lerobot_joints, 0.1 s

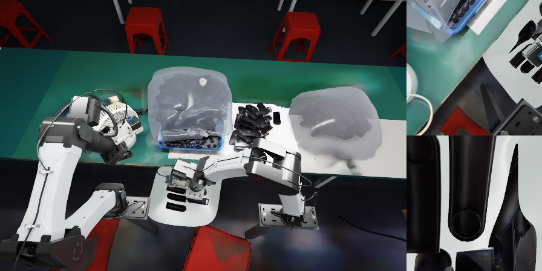R joints 75 115 61 -26 -2 -10, 89 49 -35, 1 18 -98, 100 -8 0, 32. L joints 1 49 62 -87 18 47, 137 260 212, 26 -31 -91, -75 -66 0, 41. Camera -154 9 842, 50 1 -87, 5 -100 2
{"right_j1.pos": 75.2, "right_j2.pos": 114.9, "right_j3.pos": 61.5, "right_j4.pos": -26.0, "right_j5.pos": -2.1, "right_j6.pos": -10.4, "right_grip.pos": 34, "left_j1.pos": 0.8, "left_j2.pos": 48.8, "left_j3.pos": 61.5, "left_j4.pos": -86.9, "left_j5.pos": 18.0, "left_j6.pos": 47.3, "left_grip.pos": 44}

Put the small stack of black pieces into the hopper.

{"right_j1.pos": 75.2, "right_j2.pos": 114.3, "right_j3.pos": 61.0, "right_j4.pos": -25.6, "right_j5.pos": -2.2, "right_j6.pos": -10.4, "right_grip.pos": 41, "left_j1.pos": 0.8, "left_j2.pos": 48.8, "left_j3.pos": 61.5, "left_j4.pos": -86.9, "left_j5.pos": 18.0, "left_j6.pos": 47.3, "left_grip.pos": 45}
